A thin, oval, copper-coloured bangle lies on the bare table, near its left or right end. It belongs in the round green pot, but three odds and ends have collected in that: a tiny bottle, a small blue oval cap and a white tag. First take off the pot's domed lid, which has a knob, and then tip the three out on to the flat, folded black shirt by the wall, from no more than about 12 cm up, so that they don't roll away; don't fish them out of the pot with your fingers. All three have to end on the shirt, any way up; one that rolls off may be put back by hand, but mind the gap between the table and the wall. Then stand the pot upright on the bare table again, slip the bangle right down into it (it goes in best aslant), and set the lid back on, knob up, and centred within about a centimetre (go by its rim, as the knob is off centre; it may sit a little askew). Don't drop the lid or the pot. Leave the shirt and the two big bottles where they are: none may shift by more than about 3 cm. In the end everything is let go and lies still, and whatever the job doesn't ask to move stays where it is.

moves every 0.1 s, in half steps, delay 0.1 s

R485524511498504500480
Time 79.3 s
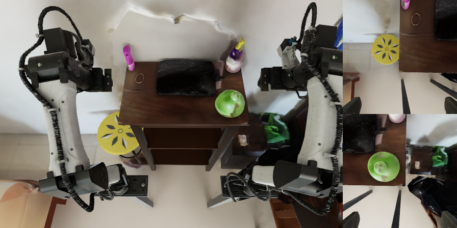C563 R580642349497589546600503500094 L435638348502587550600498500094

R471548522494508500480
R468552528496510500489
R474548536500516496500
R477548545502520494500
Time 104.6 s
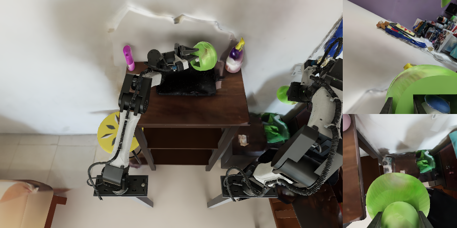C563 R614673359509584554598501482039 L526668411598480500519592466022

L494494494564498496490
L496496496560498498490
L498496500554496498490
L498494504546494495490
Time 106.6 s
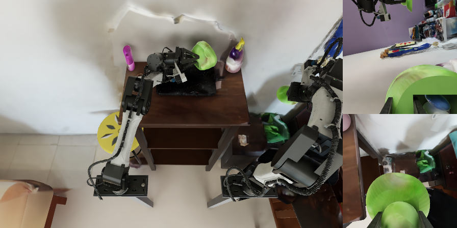C563 R614673359509584554598501482039 L527671406598485486517596522022

hold
hold
hold
L500502496
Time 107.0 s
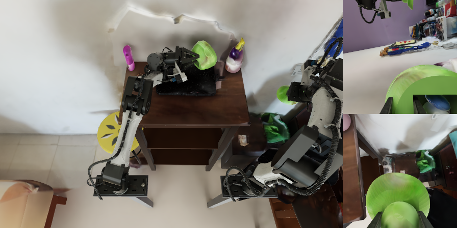C563 R614673359509584554598501482039 L527671407598485487517596521022

hold
hold
L500496496
L498494498
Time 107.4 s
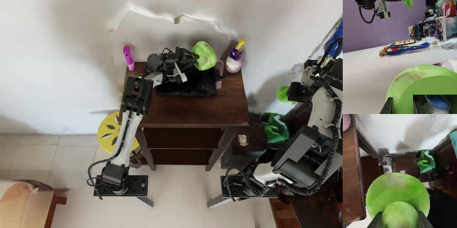C563 R614673359509584554598501482039 L527672407598485487517596520022

L500494498
L500492498
L500492498
L500492498
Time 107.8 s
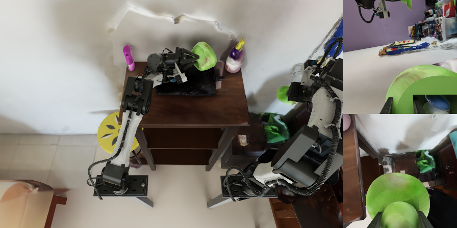C563 R614673359509584554598501482039 L527672407598485487517597520022

L498492494512498499490
L497492488524496498490
L495494484534494498490
L495480482544494497490
L495464482552492495490
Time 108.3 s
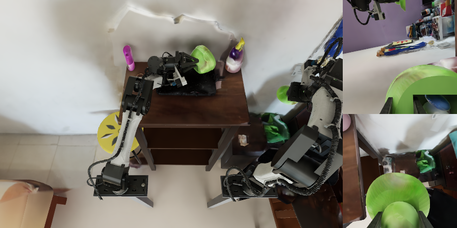C563 R614673359509584554598501482039 L526678405599487489516595526022

L495458482555492494490
L495462482555492494490
L495470484554492496490
L495474484554492496490
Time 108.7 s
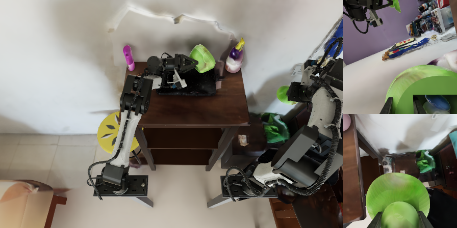C563 R614673359509584554598501482039 L526677403599488489516588545022

L495474486554494496490
L495462486555494494490
L495454486555494494490
L493450484553494493490
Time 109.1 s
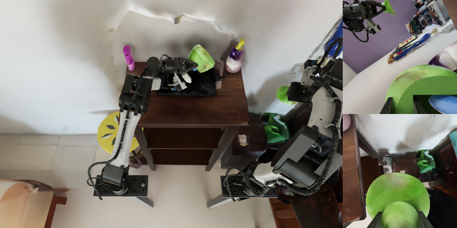C563 R614673359509584554598501482039 L525677402599489490515577562022

L493446486555494494490
L495452488542496495490
L497462492530498496490
L496470494520498497490
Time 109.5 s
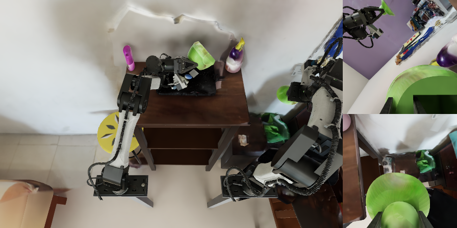C563 R614673359509584554598501482039 L525674401599488490515565575022

L496474494514500497490
L496474494512500497490
L496474494510500497490
L496474494510500497490
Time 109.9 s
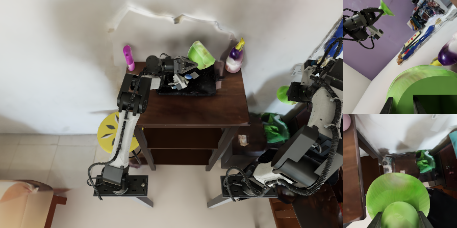C563 R614673359509584554598501482039 L525674400599488490515563576022

L496476496510500497490
L498480496508500499490
L498488498
hold
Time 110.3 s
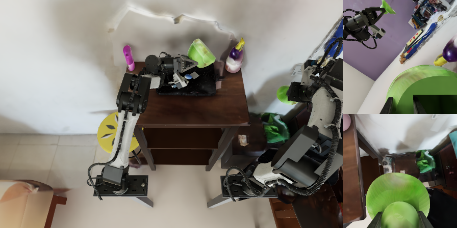C563 R614673359509584554598501482039 L525670400599488490516560579022

L498504500
L500508502
L500508502
L500508502
L500508502
L500508500
L500508502
L500508502
L500508502
L499502508482498501490
L501498514466496502490
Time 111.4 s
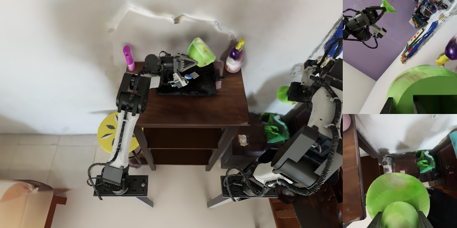C563 R614673359509584554598501482039 L525669400599488490516559579022

L503494520450494501490
L502482526440492500490
L502468528440490498490
L502462528440488498490
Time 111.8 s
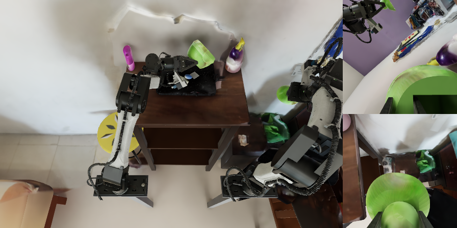C563 R614673359509584554598501482039 L525671402599488495513576564022

L502462524438488498490
L501468520436488500490
L501474514436490500490
L501476510436490500490
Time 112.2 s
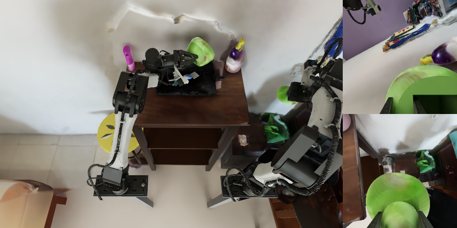C563 R614673359509584554598501482039 L524667405599488505509591541022

L502476504438490500490
L500478498438490500490
L501476492438490500490
L499474486440490500490
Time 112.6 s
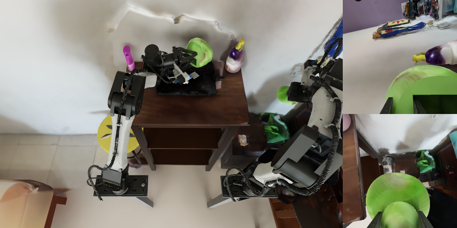C563 R614673359509584554598501482039 L523665406599492515506599514022

L499476482440490500490
L497476478440490500490
L500478472440490500490
L500480466440490500490
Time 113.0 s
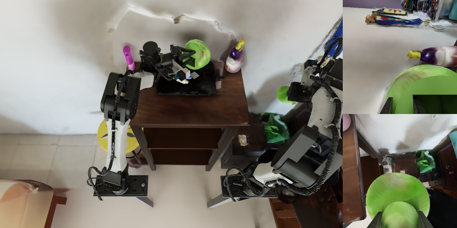C563 R614673359509584554598501482039 L520662404597498525505599487022

L503482460440492500490
L503482456440492498490
L503484454440492498490
L501488452440492500490
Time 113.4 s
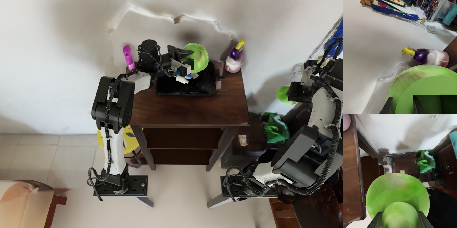C563 R614673359509584554598501482039 L518660400594507533506592462022

L501490450440490500490
L500494446440490500490
L500502444438490500490
L500506442438490500490
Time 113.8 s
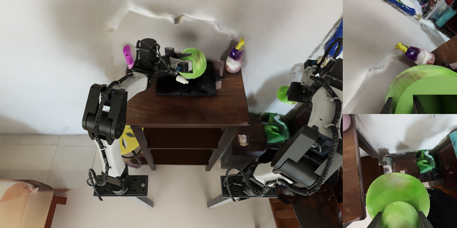C563 R614673359509584554598501482039 L515658395590519539509580441022

L500522444438488500490
L500536442438488500490
L500544442438486500490
L500548444440486500490
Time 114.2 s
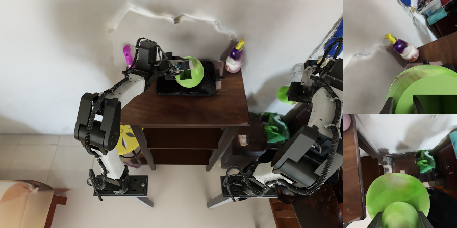C563 R614673359509584554598501482039 L512662388585533542514562423022

L500542446442484500490
L501538450444482498490
L501536452444482500490
L501538454444480500490
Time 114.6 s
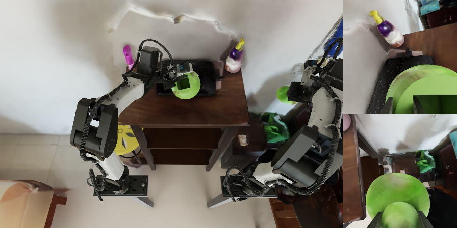C563 R614673359509584554598501482039 L509670382577548542522542412022

L503540460444480500490
L502538464444478500490
L506534470446478502490
L508530476448476503490
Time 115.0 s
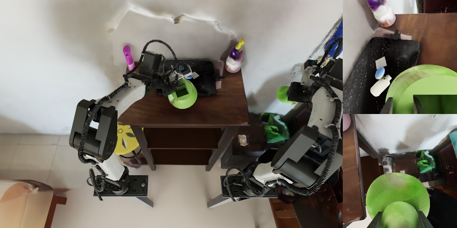C563 R614673359509584554598501482039 L506679377567563538532521408022

L511536483450476503490
L515550487454478501490
L515560487458482501490
L519564489466488498490
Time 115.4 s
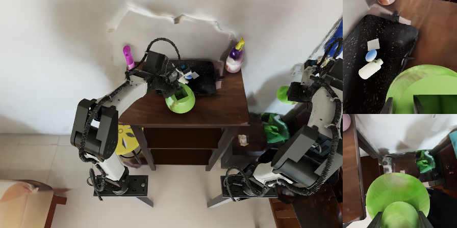C563 R614673359509584554598501482039 L504684376558573535543508410022

L525552492476494492490
L528542494485500489490
L530540494487502489490
L530544494489504487490
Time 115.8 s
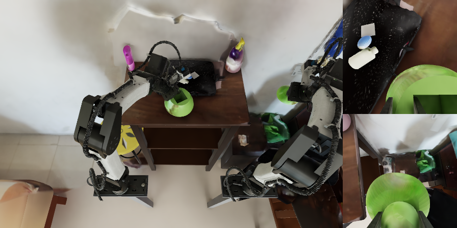C563 R614673359509584554598501482039 L503688375555577533547505412022

L530542494489504487490
L532538494491504487490
L532534496491504487490
L532534496491504487490
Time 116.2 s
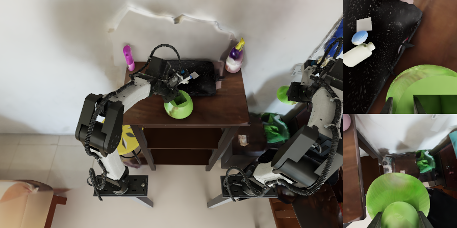C563 R614673359509584554598501482039 L502692375555577533547504412022

L532532494491504487490
L532528494491504487490
L532524494491504487490
L532522494491504487490
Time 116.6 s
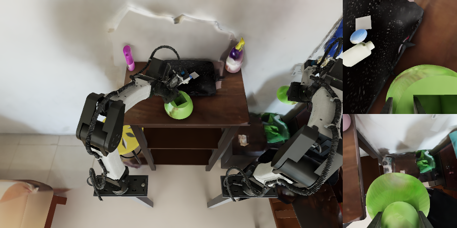C563 R614673359509584554598501482039 L503693375555577533547504412022

L533522492489504487490
L533522492489504487490
L529518490489504487490
L521508489493506490490
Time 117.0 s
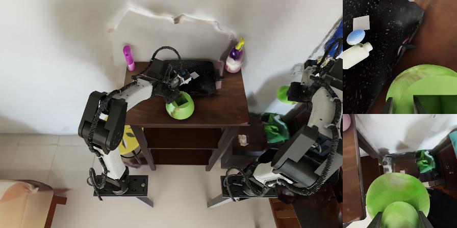C563 R614673359509584554598501482039 L505695376556576532548502412022

L515506489495506492490
L509504489494504496490
L505504490494504498490
L503504490
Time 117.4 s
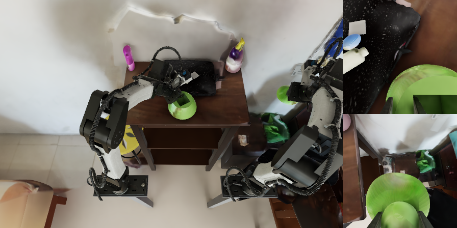C563 R614673359509584554598501482039 L506695376559575531546500411021

L501504492
L500504494
L498504494
L498504496
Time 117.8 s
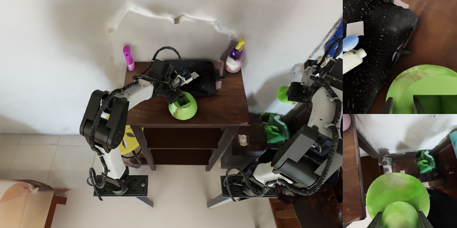C563 R614673359509584554598501482039 L507695375560574530546499411021

L498504496
L498504496
L498504496
L498504496
L498504496
L498504496
L498504496
L498504496
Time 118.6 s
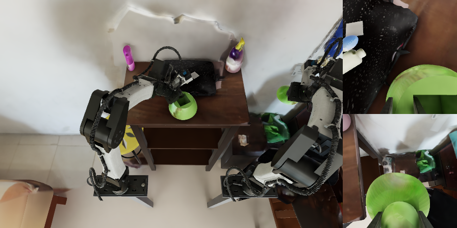C563 R614673359509584554598501482039 L507695375560574529545499411021

hold
L502498500500500500528
L504496500500500500528
L504486502500498500523
L499476510
L495458516506494500500
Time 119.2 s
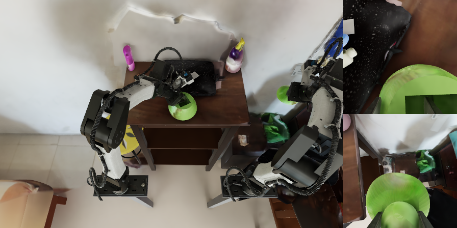C563 R614673359509584554598501482039 L508696372560576524543494410048

L495440522510494501500
L476414534514486497500
L457392549518478495500
L432406560521468491500
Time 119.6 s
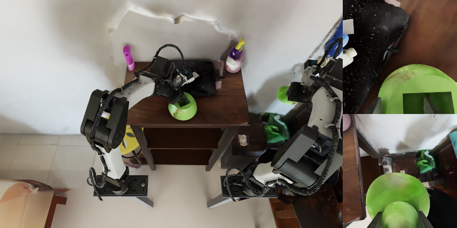C563 R614673359509584554598501482039 L507692373559577523545492411048

L413420573525460490500
L411440572525458490500
L413458573527458490500
L413464573529458490500
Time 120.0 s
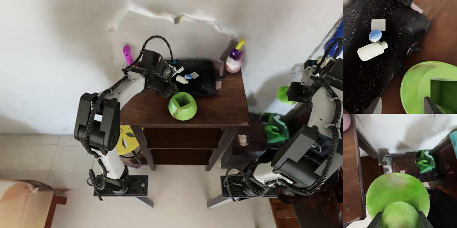C563 R614673359509584554598501482039 L496687380557575534559491420048

L413460577531458492500
L410454584535456492500
L408454586539454492500
L408460582536454494500
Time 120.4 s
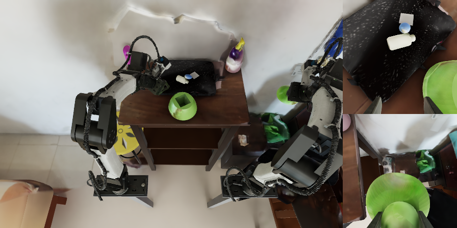C563 R614673359509584554598501482039 L485689387554571545571490430048

L404470582536452496500
L402476586538452498500
L404486582536452500500
L405504580534450500500
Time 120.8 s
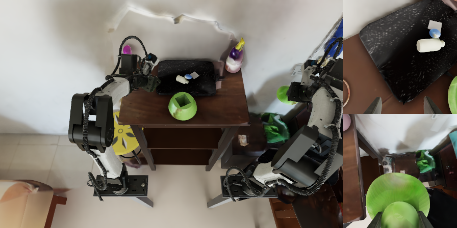C563 R614673359509584554598501482039 L475690393548566558582491443048

L407520580534450502500
L409524574532450502500
L422504565532458504500
L428490563534462504500
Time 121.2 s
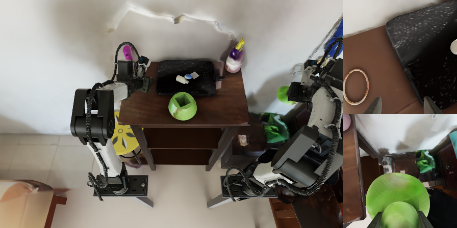C563 R614673359509584554598501482039 L467701399539564566589491456048

L432480560534464504500
L430486556532466506500
L433490546528466506500
L437486542528468506500
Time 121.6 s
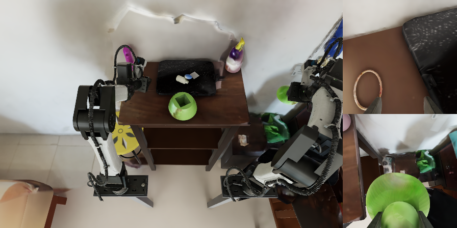C563 R614673359509584554598501482039 L463704403534560572593492463048

L441480538526470506500
L443478538526472506500
L442478536526474506500
L442480534524474506500
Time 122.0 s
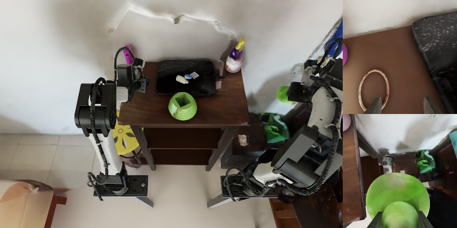C563 R614673359509584554598501482039 L462706405531558575594492467048

L442482532524474508500
L448476529522476507500
L452472525522478507500
L454468523522478507500
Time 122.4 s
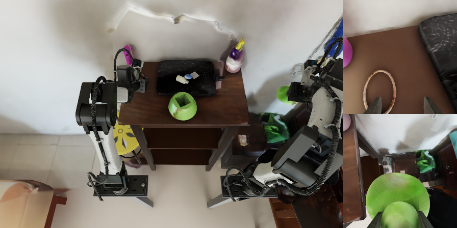C563 R614673359509584554598501482039 L460707406529558576595493469048

L454468523522480507500
L455470521520480507500
L457470521520480507500
L461470521518482507500
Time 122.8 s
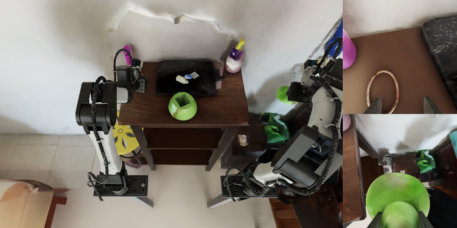C563 R614673359509584554598501482039 L458707407526557578596494472048

L473468520518488505500
L483470519516492503500
L493476514512496501500
L497482508508498501500
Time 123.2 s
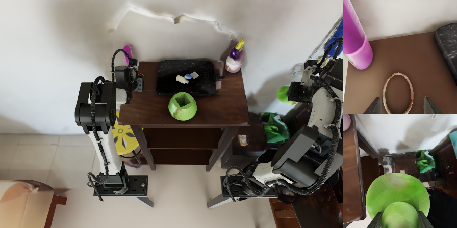C563 R614673359509584554598501482039 L454705409520553583597498478048

L500488504
L502494500
L502496498
L504496498
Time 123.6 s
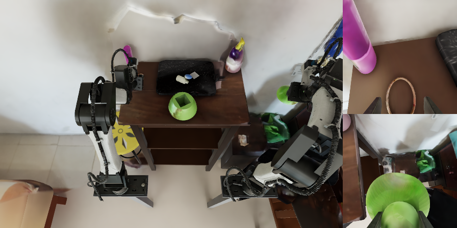C563 R614673359509584554598501482039 L454704409520551584598498478048

L502496498
L502496500
L502496500
L502496500
L502496500
L502496500
L502496500
hold
L500510504500500500518
L500522506500500500518
L499530510500500500510
L499536512
